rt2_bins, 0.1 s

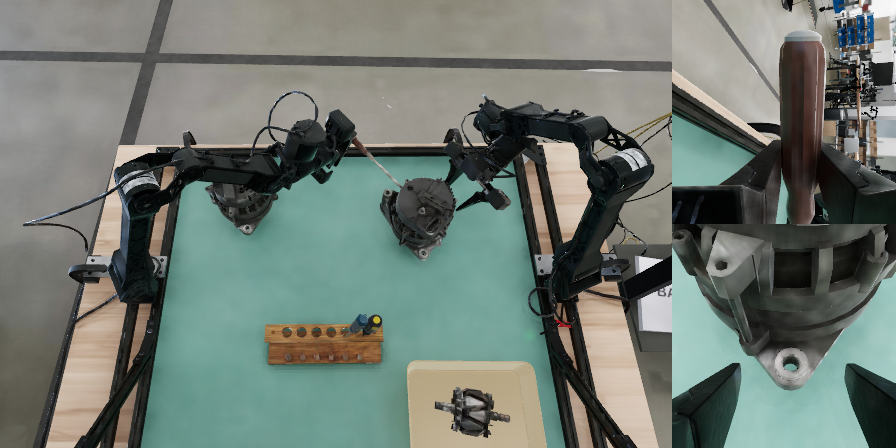R 206 -239 76, -39 63 -67, 85 53 0, 55. L 322 -4 151, 66 -66 -35, 15 -33 93, 18. Camera -296 17 1026, 42 1 -91, 0 -100 -1

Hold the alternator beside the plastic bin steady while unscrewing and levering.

0 129 126 130 128 128 128 77 130 130 128 128 128 128 255
